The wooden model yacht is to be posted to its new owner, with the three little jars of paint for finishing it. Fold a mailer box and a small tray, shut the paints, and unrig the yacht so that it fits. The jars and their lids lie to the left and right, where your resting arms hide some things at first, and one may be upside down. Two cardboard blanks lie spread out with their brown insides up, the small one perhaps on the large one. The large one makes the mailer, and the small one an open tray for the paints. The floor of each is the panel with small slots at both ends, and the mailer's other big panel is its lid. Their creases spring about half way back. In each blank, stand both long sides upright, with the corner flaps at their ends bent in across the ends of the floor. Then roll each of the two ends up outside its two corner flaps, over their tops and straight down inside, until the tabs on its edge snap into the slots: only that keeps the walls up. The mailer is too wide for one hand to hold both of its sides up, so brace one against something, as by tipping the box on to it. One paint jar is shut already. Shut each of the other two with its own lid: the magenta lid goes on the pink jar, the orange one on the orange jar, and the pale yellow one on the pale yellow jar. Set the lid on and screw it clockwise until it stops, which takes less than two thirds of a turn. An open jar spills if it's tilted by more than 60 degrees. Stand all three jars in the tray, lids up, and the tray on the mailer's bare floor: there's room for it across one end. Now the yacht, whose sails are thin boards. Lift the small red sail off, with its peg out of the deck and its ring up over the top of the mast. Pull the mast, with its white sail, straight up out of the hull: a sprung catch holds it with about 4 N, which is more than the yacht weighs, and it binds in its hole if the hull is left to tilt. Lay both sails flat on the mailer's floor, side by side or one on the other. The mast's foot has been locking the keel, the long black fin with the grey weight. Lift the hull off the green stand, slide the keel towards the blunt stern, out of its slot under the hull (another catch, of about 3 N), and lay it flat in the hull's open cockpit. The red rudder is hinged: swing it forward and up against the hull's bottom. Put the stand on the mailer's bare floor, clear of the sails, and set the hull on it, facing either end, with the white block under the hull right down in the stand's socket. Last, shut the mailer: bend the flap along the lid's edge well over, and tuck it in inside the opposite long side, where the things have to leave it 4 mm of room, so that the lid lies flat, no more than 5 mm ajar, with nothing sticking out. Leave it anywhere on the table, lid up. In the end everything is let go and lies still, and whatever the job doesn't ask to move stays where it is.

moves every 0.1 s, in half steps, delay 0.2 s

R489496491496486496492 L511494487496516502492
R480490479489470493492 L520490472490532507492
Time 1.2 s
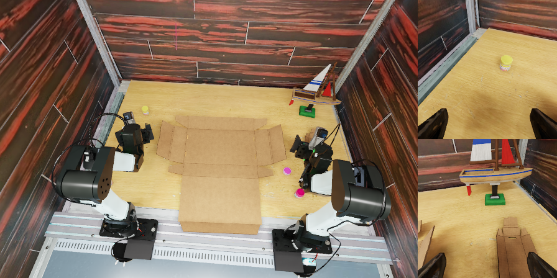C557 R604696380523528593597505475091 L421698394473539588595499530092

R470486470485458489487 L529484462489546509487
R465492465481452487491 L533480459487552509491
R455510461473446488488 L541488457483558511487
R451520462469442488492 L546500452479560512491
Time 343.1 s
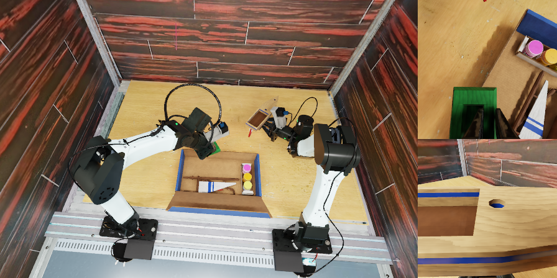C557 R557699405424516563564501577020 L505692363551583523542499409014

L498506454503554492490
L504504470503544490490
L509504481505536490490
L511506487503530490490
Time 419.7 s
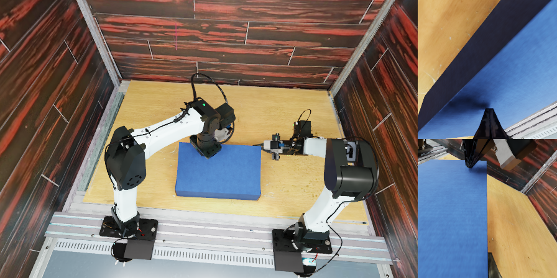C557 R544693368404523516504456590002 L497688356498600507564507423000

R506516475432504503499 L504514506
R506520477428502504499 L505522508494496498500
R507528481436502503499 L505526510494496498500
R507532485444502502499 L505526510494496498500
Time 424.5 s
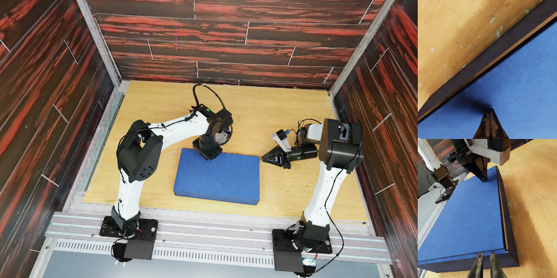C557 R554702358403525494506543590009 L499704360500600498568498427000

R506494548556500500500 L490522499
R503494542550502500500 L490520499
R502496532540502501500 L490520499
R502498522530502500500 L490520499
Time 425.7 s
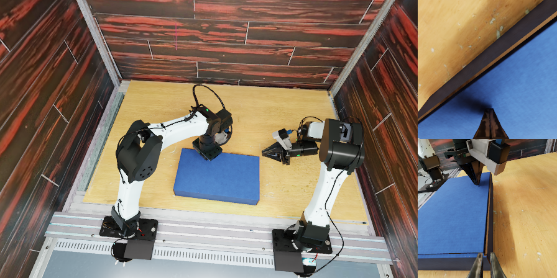C557 R555702364403526501506518598009 L499704360500600498568498427000

L490520499
R500488498496500500516 L490498499500498504514
R500474496496500500516 L490474499500498504513
R500462498496500500524 L488452501500498506524
R500454498496500500516 L488430501502498506514
R500466498496500500509 L486428499502498506521
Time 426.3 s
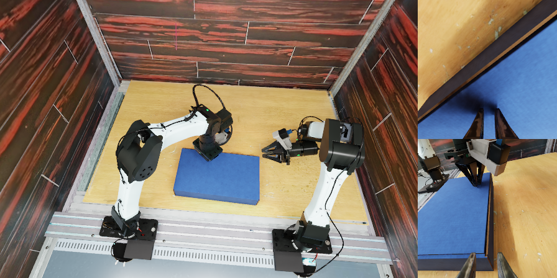C557 R555700364403526501506518598028 L500704360501600498568498427016

R500480496 L481442491498500506514
R500492496494500500500 L477456488499500508508
R500494498 L479460488498500506500
R500496498 L481462489
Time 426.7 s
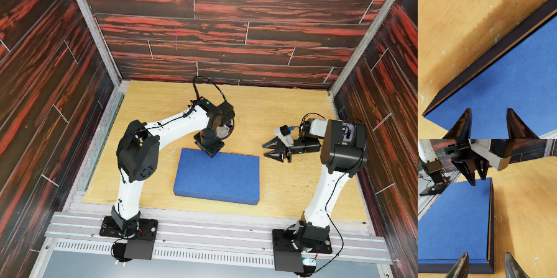C557 R555696364403526501506517598040 L501696362501600499568498427039

R500496498 L485460491
R500496498 L485458493
L486462495
L485470493
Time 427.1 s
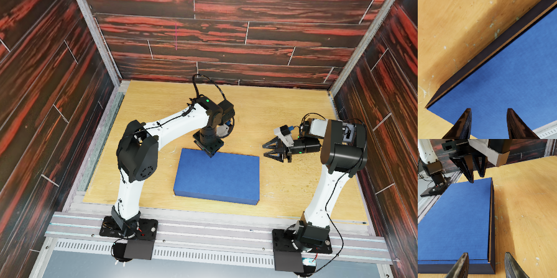C557 R555696364403526501506518598040 L500694361500600498568498427039

L485476493
L485476493
L488476495
L488478495
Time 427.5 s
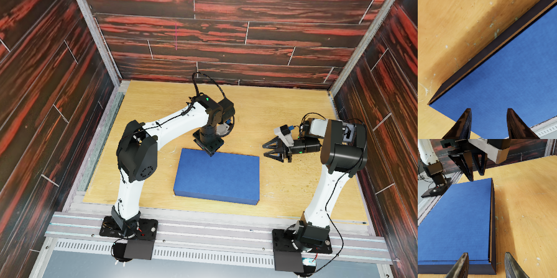C557 R555695364403525501506519598040 L500692361500600498568498427039

L490478497
L492482497
L496482498
L498484500
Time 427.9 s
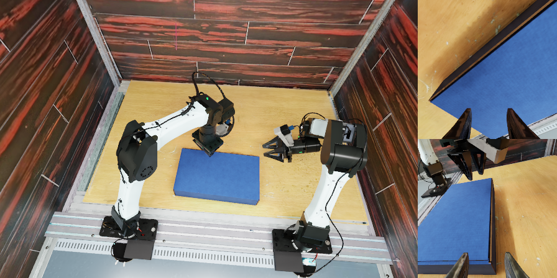C557 R555695364403525501506519598040 L499692361498600497568499427039

L500490502
L502496502
hold
hold
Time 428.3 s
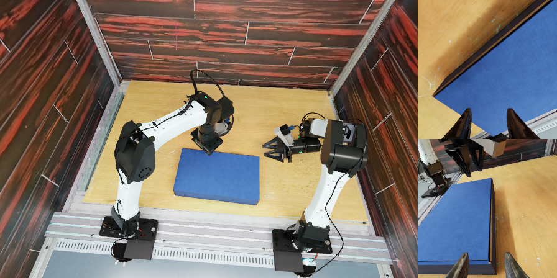C557 R555695364403525501506519598040 L498689360499600499568500427039

hold
hold
hold
hold
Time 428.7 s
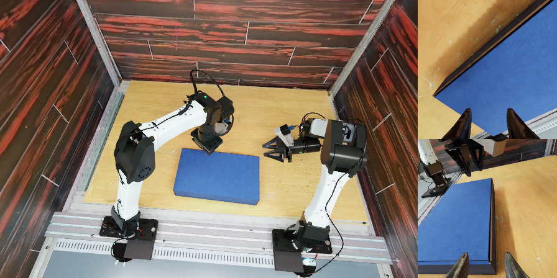C557 R555695364403525501506519598040 L498689360499600499568500427039

hold
hold
hold
hold
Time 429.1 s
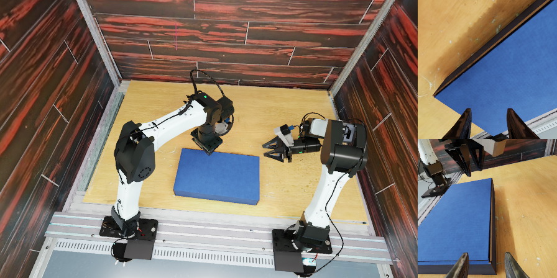C557 R555695364403525501506519598040 L498689360499600499568500427039

hold
hold
hold
hold
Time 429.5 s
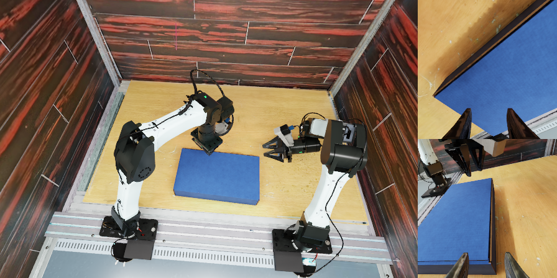C557 R555695364403525501506519598040 L498689360499600499568500427039

done
